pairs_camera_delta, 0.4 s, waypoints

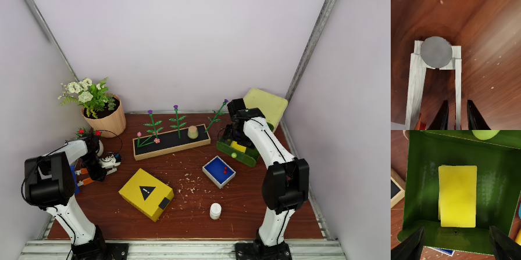R 195 52 872, 16 37 91, 91 31 -28, 84. L -448 223 933, -7 69 72, 60 61 -52, 24. Camera 877, -2 -64 -77

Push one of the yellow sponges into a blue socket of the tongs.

R: position x=+0 y=+0 z=+0 rotation rx=+0.0 ry=+0.1 rz=+0.0 grip=-1 | L: position x=+1 y=-21 z=-26 rotation rx=-0.3 ry=+1.0 rz=-0.3 grip=+1
